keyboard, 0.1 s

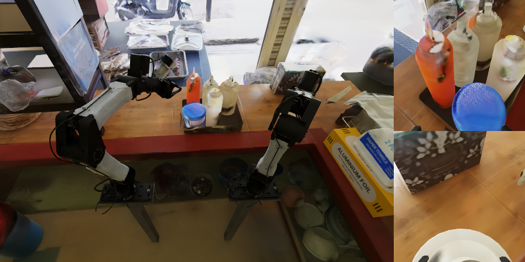R 505 609 746, 46 54 70, 83 0 -55, 55. L -88 519 691, 65 48 59, 67 0 -74, 62. Camera 796, 1 76 65, 100 -1 0

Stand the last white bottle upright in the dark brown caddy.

R> r2 x41
